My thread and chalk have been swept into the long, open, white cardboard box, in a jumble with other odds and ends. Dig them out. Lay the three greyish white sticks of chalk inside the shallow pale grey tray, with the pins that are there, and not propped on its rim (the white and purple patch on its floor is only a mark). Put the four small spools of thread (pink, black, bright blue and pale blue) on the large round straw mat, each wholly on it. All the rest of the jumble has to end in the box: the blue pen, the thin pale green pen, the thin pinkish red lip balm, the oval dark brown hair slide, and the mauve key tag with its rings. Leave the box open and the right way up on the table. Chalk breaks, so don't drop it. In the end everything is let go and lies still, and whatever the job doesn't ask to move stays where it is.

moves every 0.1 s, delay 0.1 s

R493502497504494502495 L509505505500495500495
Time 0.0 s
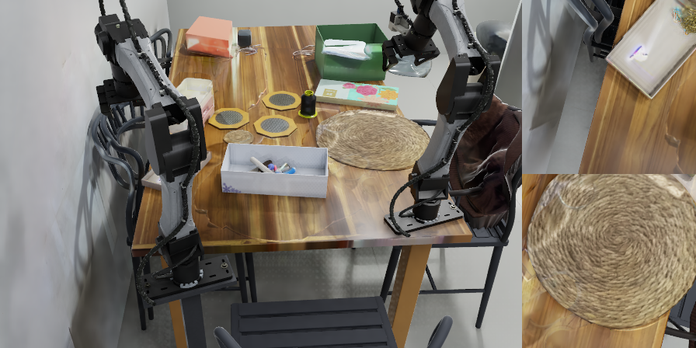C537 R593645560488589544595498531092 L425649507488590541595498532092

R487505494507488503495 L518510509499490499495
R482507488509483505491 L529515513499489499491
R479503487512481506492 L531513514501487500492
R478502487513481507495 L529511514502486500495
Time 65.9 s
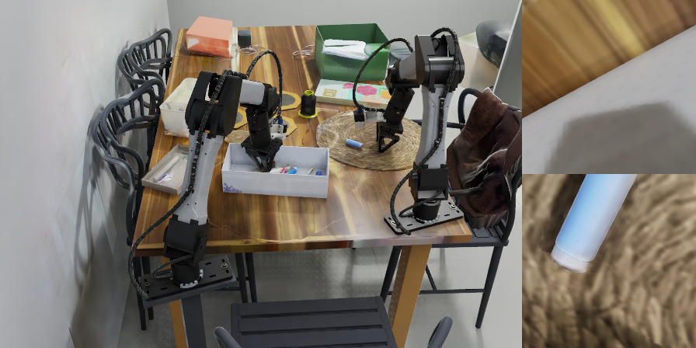C537 R593717577478598504511498599065 L501715541512599501583491445019

L496500501500500501495
L496500501501500501495
L497500501501500501495
L497500501500500501506
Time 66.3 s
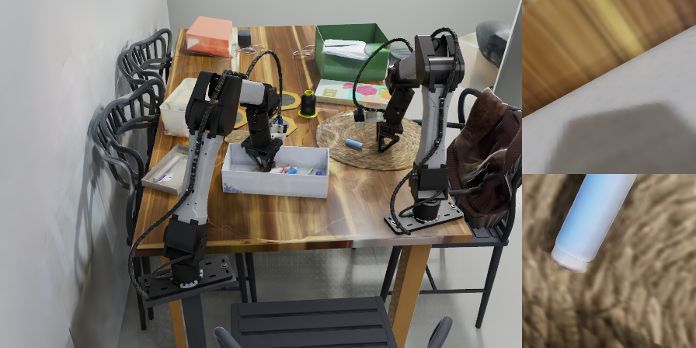C537 R593717577478598504511498599065 L501715541512599501583491445019

L497500501
L497500501
L497500501
L497500501
L497500501
L497500501
L497500502
L498500502
R501493497498500500500 L497494500500499501500
R501487494497500500500 L496489498499499502500
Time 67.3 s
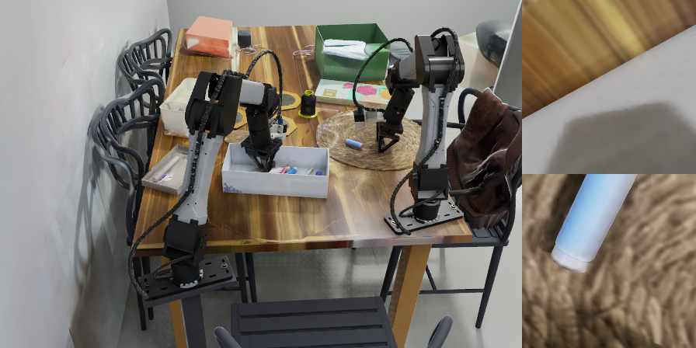C537 R593717577478598504511498599065 L501715541512599502583491445019

R498471493497502500500 L499478500500497501500
R496456496499503500500 L506467501501496499500
R486448498502503500500 L522465500503495496500
R478447496504503500500 L533467497505494495500
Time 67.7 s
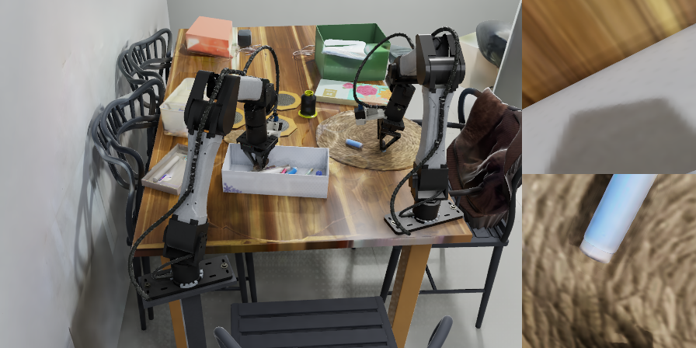C537 R592708575478598503512500599065 L497710542504600502586497449019

R474457491502502500500 L536473494504494494500
R483472492 L548475490506493494500
R493482497500503500500 L555476489507492493500
R499488501501503500500 L550478490507492493500
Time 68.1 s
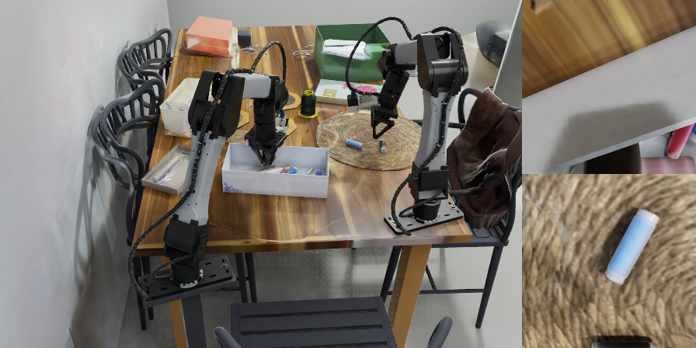C537 R587702572478598501512501599065 L507709538502600504588500453019

R500488504502503500500 L553478490508492492500
R499488505503502500500 L554478493509491492500
R499488506504502500500 L551478495509491492500
R499489505504501500500 L553484496509492491500
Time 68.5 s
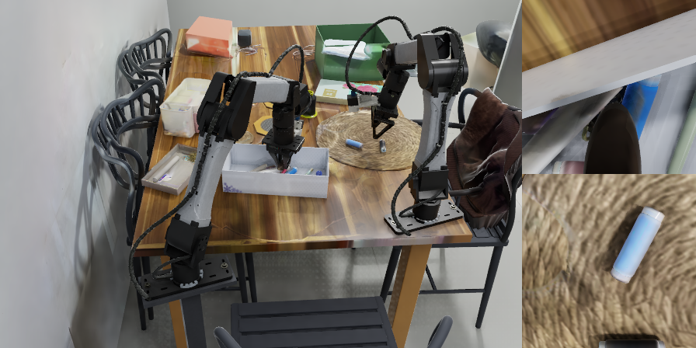C537 R587701572478598502514501599065 L516708536501600509591503458019

R500492504 L553493494508493491500
R500496502 L543507495505495492500
L534518496503496493500
L523524497500497494500
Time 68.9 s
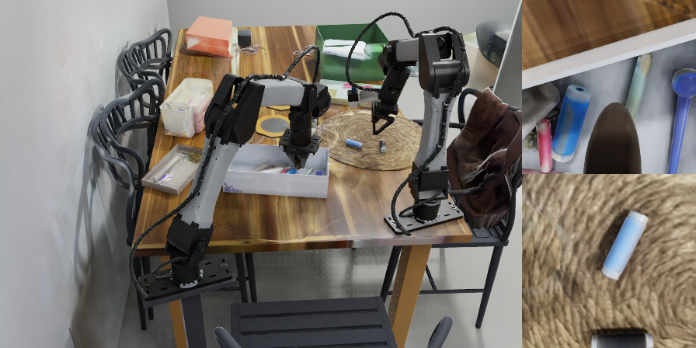C537 R586698573478597505514498599065 L527708534503599517593503462019

L516527495499498496500
L515520495499499496500
L516514495499500495500
L517507495500501494500
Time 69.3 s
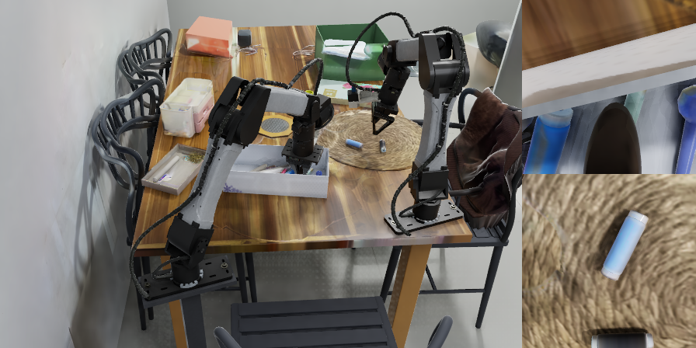C537 R586698573478597505514498599065 L526715534501599516593504465019

L516504495499501494500
L516502494499501495500
L516500494499501495500
L516500494499501495518
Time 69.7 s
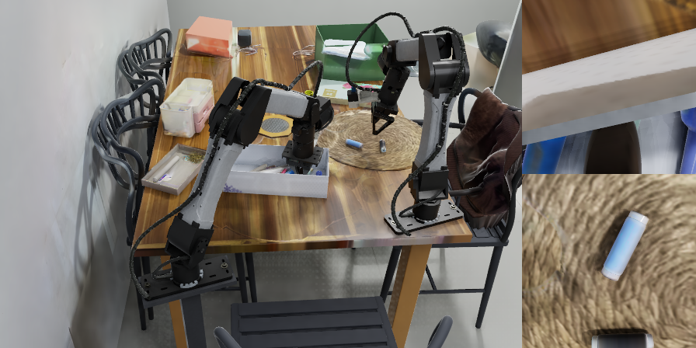C537 R586698573478597505514498599065 L527716535502599517594504465022

L516500494499501495518
L513501495499501495512
L511501495498501496500
L509501495498501497500
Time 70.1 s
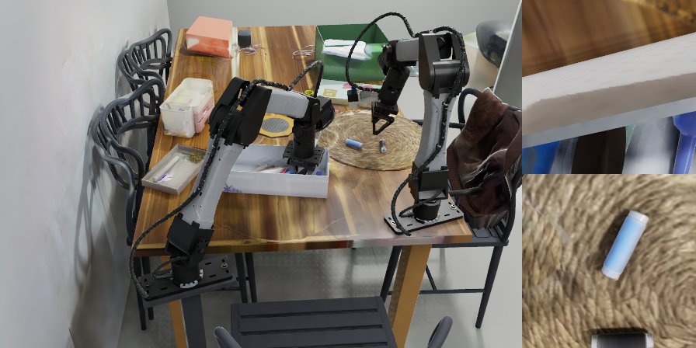C537 R586698573478598505514498599065 L528716535503598517594503465037

L507501495498501497500
L507501496498501498500
L506501496
L504501495
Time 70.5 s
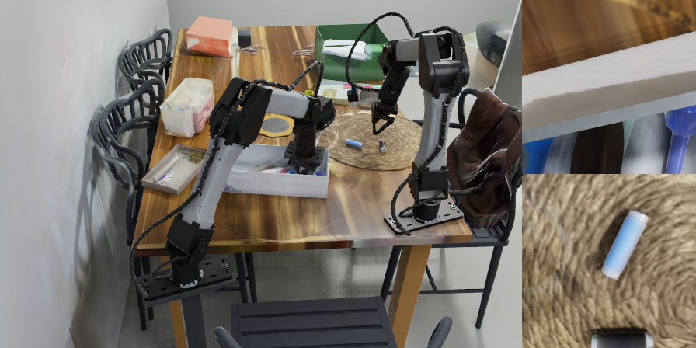C537 R587698573479598505514498599065 L529716534505598517594501465037

L501501496
L496495496498500502500
L490488497498499504500
L490473500499500503500
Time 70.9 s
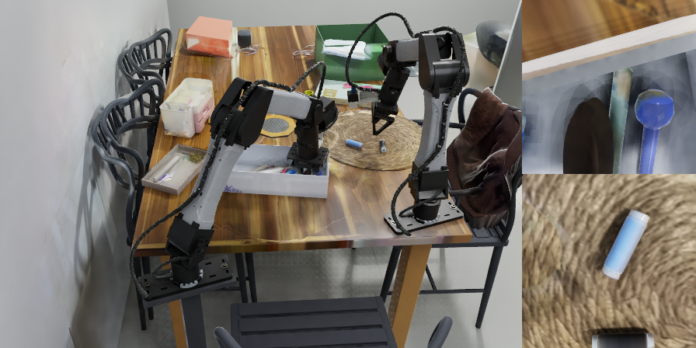C537 R587699573479598505514498599065 L531715531507599513593498464037

L492459503
L493457506503501502500
R500500499499502500500 L488452508506503500500
R500500499498504500500 L482451507508505499500
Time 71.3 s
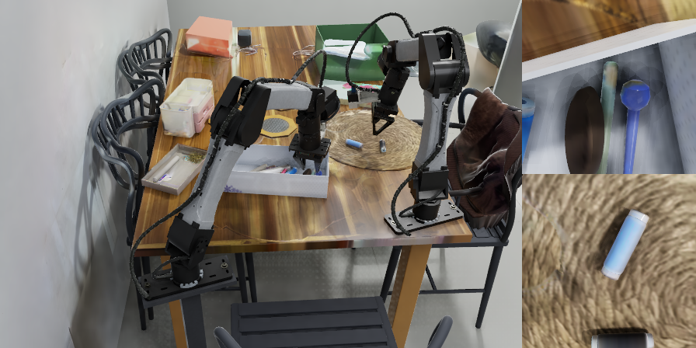C537 R587699573479598505514498599065 L533708533508599513593497463037

R501500498498504499500 L481449508509505498500
R489494492498505500500 L473449509511507496500
R476487486498506500500 L463457509512508496500
R466481481498507500500 L455466507512509496500
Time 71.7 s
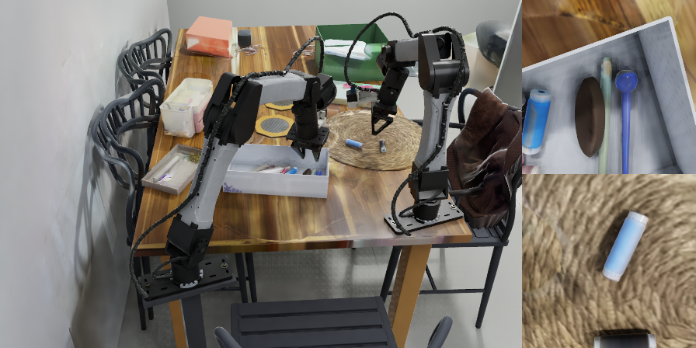C537 R583698572479598505517499599065 L529698532515597517590494456037

R476484485498506500500 L465473509511508497500
R478486485498508500500 L468473510513509495500
R475487485498509500500 L467473510514511494500
R468484483498510500500 L458473508514512493500
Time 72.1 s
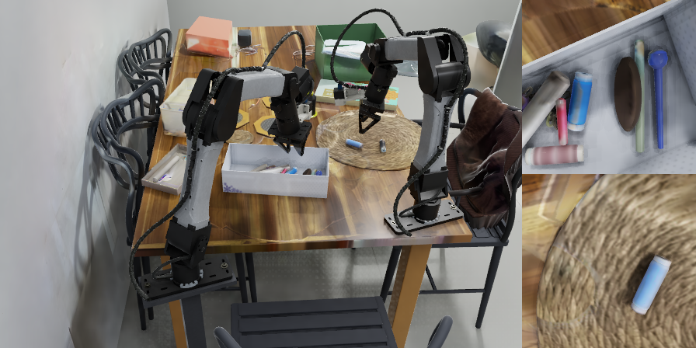C537 R574693567479598505520499598065 L519695532521596520586492449037

R475486487499508500500 L467472511513509494500
R476489488499509500500 L470472511514510494500
R473491489499510500500 L470474508514512493500
R465491486500510501500 L462476503514513492500
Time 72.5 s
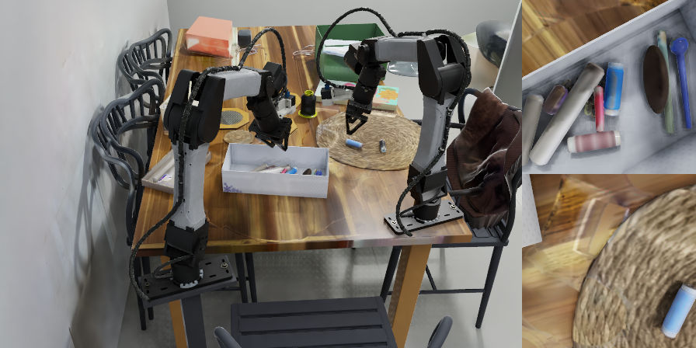C537 R562692559480598503525502597065 L508691533531592525580489441037

R473491491500508501500 L468476506513510494500
R473491493501510501500 L470474507514511493500
R470491493501510501500 L470475505514513493500
R462492489501510502500 L464477501513514492500
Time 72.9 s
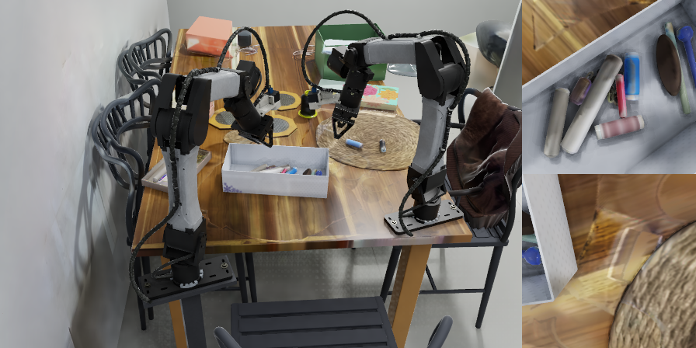C537 R555691554481598503529503596065 L501688534540587527574487434037

R469493493502508502500 L469478502512510494500
R470495495501509502500 L472476501513512493500
R467496495501510502500 L471477498512513493500
R459497493501510502500 L465477497513514491500
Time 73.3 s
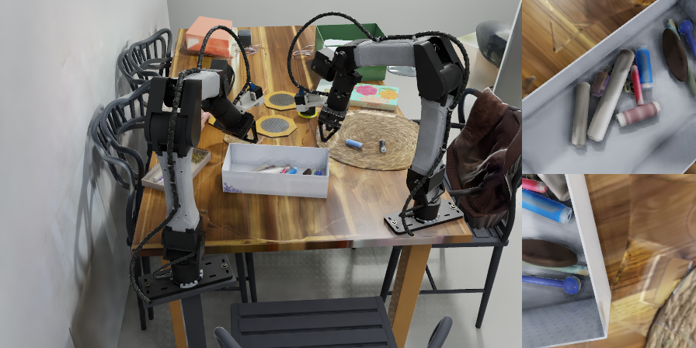C537 R543689547480598504534503594065 L489684536551580530566485427037

R466499495501508502500 L469480496510511494500
R466501496500509501500 L473479493510512493500
R464501496501510501500 L473478492510514492500
R457501493501509502500 L467475493511515491500
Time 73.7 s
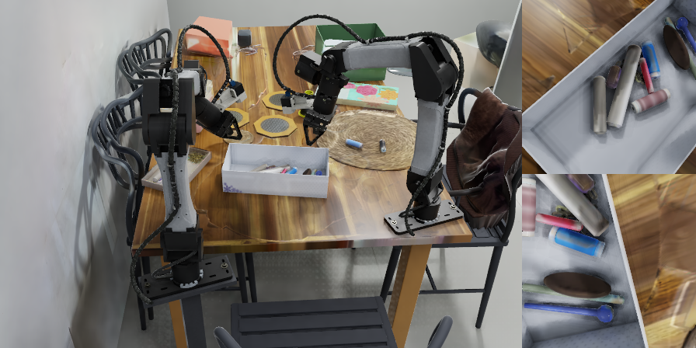C537 R535689544480598505538503592065 L481682535559575530559484421037

R465502494501507502500 L471479496509511493500
R466504495500508502495 L474482496508511493500
R466504496501508502495 L475483495507511492500
R463505495501507501491 L473481497507511491500
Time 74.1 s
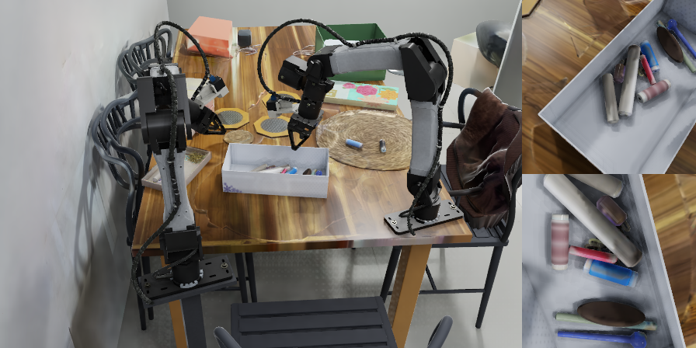C537 R525690538480598505542504591061 L472677537568568529551485415037

R465505494501505501491 L472482496507509492500
R475504500501505502491 L485486492505507494500
R480504503501505502491 L490487492504506495500
R482504504501504502491 L489487494503505496500
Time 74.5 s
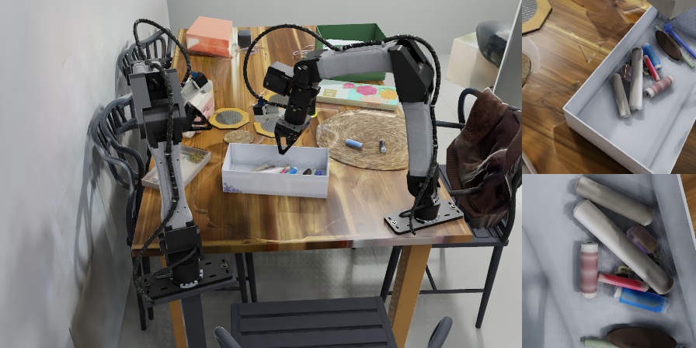C537 R518691534480598504543505590048 L465675538573562528545487412037

R480504502501503501491 L485487498504503497500
R480504502502502501491 L485489498503502497500
R482504502502502501491 L488490496502502497500
R484504503502502501491 L489490497502502497500
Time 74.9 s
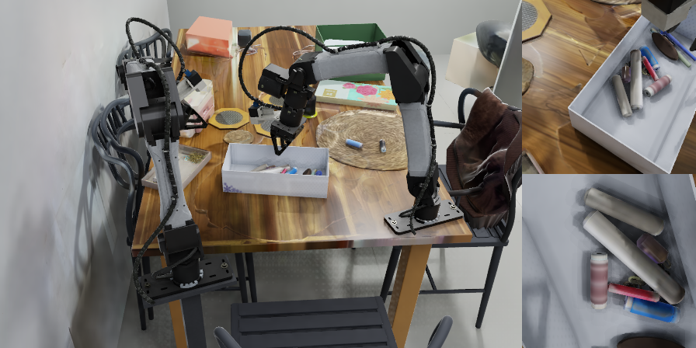C537 R514692533480598504544505590034 L462674539576559528542488410037

R484504504502502501494 L488490497502501497500
R483504504502502502500 L488490496501501497500
R485503505501502502500 L490490496
R487502505 L493491495
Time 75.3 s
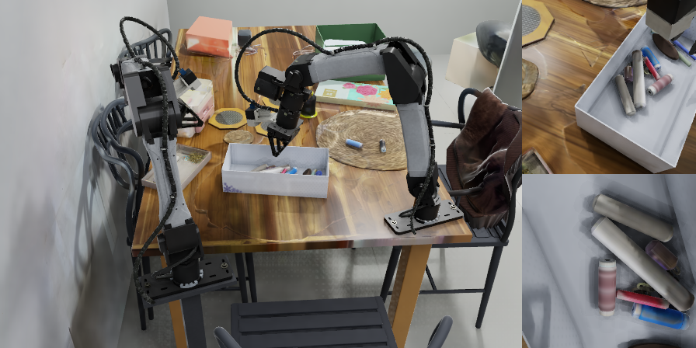C537 R512693532480598504544505589029 L459673541577558528541489409037

R489502507 L496492494
R490502506 L497492494
R491502506 L496493495
R491502506 L496493495
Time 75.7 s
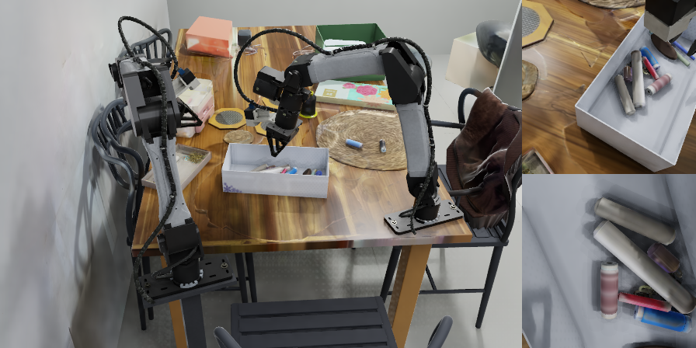C537 R511693532480598504545505589029 L459673540577557527540489409037

R492502505 L496494496
R495501504 L498495497
R497500503 L500496498
R499499502 L501498499
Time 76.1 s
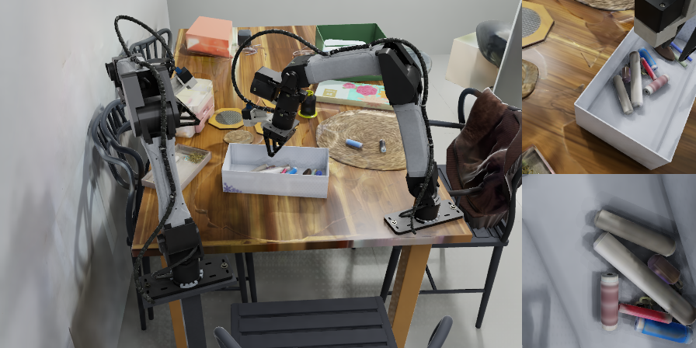C537 R509693533478598505545505589029 L458672539578556527540488409037

L500498500
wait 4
R499510500500500498500
R497520500499500496500
R496534499498499495500
R496540498497499495500
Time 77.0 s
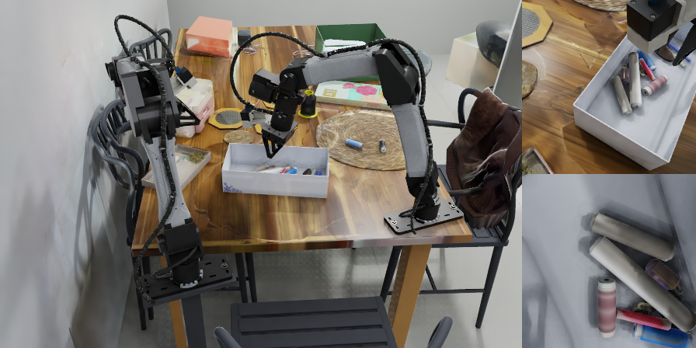C537 R508698534482598505546504589029 L458671539578556527540488409037

R497530497498499497500
R500528495498499497500
R501525494
R502525493
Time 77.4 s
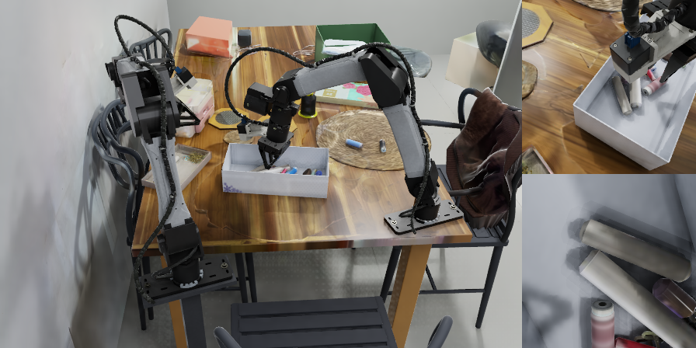C537 R507706534484599504546504589029 L458671539578556527540488409037

R503525493
R503522493
R503519494
R503515494
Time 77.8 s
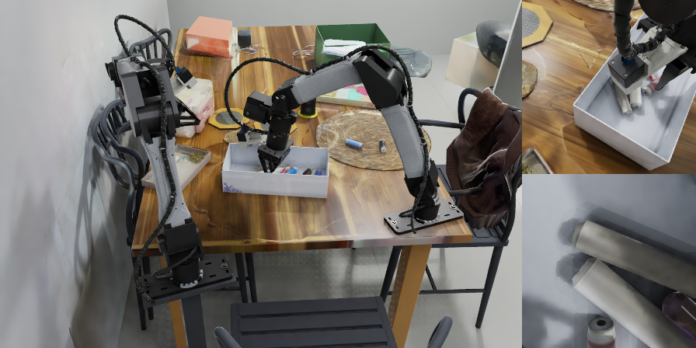C537 R507712534484599503546504589029 L458671539578556527540488409037

R503514494
R503514493
R505515492498499497500
R506515492498499497500
